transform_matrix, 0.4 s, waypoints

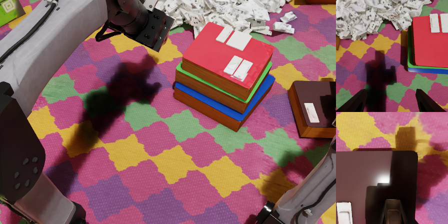R 319 -414 69, 32 4 -95, -1 -100 -4, 21. L 375 43 237, 51 -23 -83, -49 -87 -6, 71. Camera -124 -3 710, 54 1 -84, 1 -100 0
right matrix: 0.946 -0.006 0.324 0.319 -0.019 -0.999 0.038 -0.414 0.323 -0.042 -0.945 0.069; gripper: 0.021
left matrix: 0.708 -0.487 0.511 0.375 -0.435 -0.871 -0.229 0.043 0.556 -0.060 -0.829 0.237; gripper: 0.071

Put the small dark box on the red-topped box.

right matrix: 0.924 -0.004 0.382 0.330 -0.010 -1.000 0.014 -0.420 0.382 -0.017 -0.924 0.080; gripper: 0.000
left matrix: 0.747 -0.529 0.404 0.352 -0.465 -0.849 -0.251 0.056 0.476 -0.001 -0.880 0.218
